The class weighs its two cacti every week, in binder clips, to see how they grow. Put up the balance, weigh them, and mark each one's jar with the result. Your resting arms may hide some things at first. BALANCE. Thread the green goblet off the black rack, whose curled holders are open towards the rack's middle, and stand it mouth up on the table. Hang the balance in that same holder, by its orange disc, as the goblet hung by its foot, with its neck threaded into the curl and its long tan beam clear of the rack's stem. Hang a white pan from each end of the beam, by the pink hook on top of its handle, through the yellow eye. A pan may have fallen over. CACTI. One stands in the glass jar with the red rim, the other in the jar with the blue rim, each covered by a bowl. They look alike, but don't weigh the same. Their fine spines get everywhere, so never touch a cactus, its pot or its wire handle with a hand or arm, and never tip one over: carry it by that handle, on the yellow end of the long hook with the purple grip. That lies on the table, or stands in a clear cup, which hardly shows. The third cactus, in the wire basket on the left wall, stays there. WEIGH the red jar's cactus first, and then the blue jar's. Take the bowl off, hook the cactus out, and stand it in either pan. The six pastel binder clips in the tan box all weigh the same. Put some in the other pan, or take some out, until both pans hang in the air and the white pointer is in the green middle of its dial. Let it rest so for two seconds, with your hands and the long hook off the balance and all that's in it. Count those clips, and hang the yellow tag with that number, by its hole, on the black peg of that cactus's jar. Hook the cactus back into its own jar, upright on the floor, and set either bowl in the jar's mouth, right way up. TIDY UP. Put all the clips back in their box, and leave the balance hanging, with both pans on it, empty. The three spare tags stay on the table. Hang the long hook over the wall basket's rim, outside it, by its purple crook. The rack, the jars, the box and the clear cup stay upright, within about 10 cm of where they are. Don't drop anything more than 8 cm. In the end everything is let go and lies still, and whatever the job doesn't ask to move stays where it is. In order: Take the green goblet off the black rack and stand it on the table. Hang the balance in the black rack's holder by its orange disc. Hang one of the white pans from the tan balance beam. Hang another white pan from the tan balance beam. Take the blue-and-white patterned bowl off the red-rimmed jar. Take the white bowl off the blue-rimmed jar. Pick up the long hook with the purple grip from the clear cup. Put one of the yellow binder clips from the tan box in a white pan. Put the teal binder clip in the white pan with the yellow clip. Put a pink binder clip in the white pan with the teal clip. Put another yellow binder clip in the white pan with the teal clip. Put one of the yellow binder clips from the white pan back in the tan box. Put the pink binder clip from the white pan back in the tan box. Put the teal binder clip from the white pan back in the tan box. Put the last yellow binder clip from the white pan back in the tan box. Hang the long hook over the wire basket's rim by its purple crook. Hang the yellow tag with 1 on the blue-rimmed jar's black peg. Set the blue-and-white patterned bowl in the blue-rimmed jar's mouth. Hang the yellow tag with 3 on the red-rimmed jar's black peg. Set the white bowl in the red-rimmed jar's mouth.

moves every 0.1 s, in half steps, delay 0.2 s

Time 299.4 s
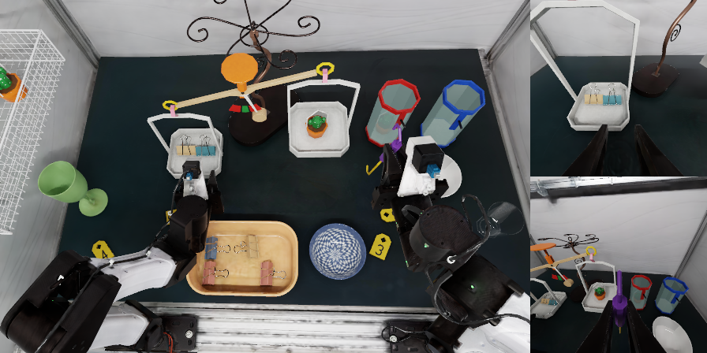C567 R544637322491509599600500509014 L451695338499533594600501500032

L485480515510490495500
L487478513508492497500
L489478513508492497500
L489480511508494497500
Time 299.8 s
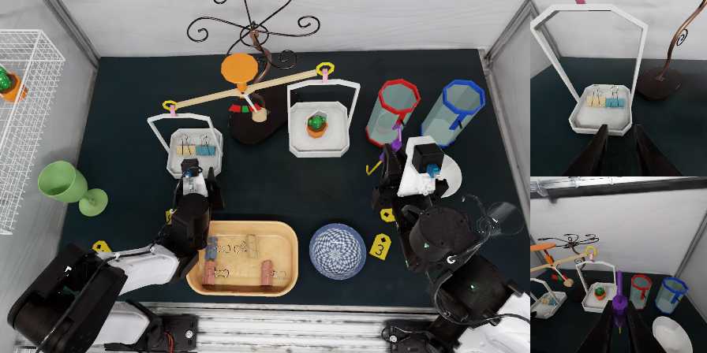C567 R544637322491509599600500509014 L450695339497532595600500503032

L489482511506494498500
L491486509506494498500
L496488506
L500492502
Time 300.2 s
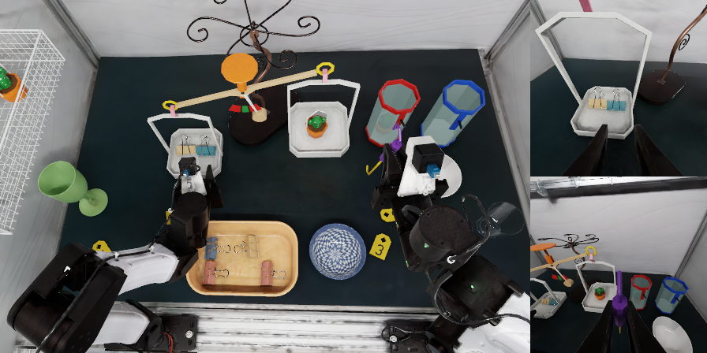C567 R544637322491509599600500509014 L449693340495530595600500506032

hold
hold
hold
hold
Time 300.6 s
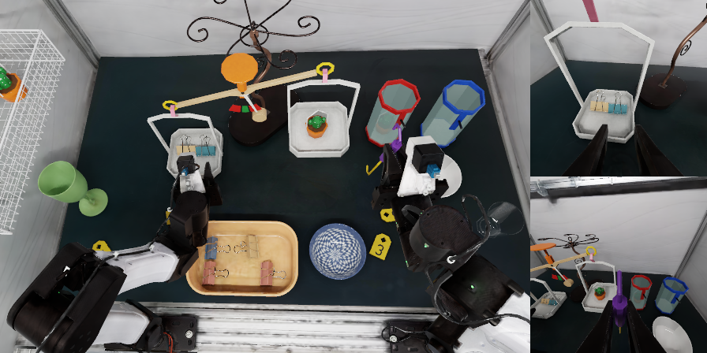C567 R544637322491509599600500509014 L449692341494528596600499507032

L498514526500502506500
L494528553501502512500
L496528548501504510500
L500526552503506510500
L504518556505510508500
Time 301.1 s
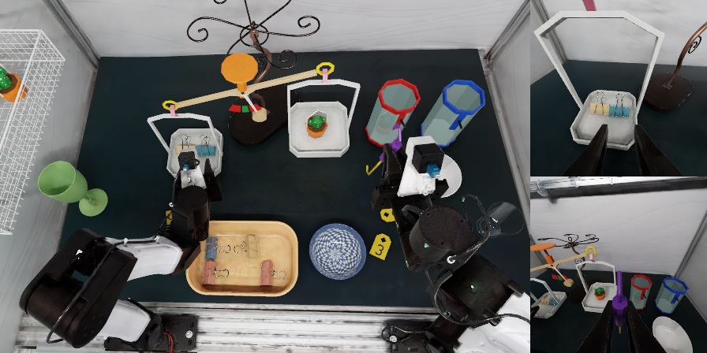C567 R544637322491509599600500509014 L447697346490530595600502509032

L506514550505508508500
L503518546503508508500
L505516540503508508500
L505518538500508506500
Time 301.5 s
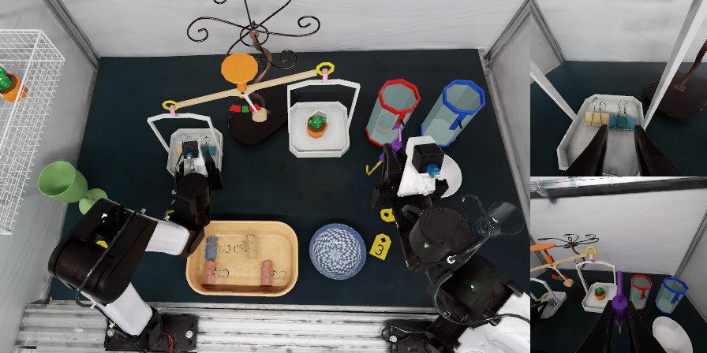C567 R544637322491509599600500509014 L447700355491527596600504508032

L501518534500506506500
L504516528500506504500
L504516526498506504500
L504516522498506504500
